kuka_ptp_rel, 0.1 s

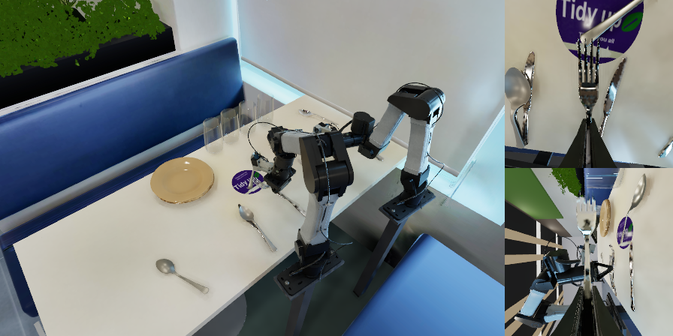R joints 8 104 23 78 -63 88, 307 -35 148, 33 95 -2, -2 -2 -100, 14. L joints -18 91 56 -49 -5 -36, 276 152 64, 13 5 -99, 30 -95 -1, 7. Camera -283 630 901, 59 -40 -71, -56 -83 0

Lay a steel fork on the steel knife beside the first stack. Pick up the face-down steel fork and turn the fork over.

R: PTP_REL {A1 0.41, A2 0.18, A3 0.29, A4 -0.05, A5 0.09, A6 0.28}
R: GRIP(0.0)
L: PTP_REL {A1 -0.36, A2 0.15, A3 -0.36, A4 0.57, A5 -0.07, A6 -0.08}
L: GRIP(0.0)
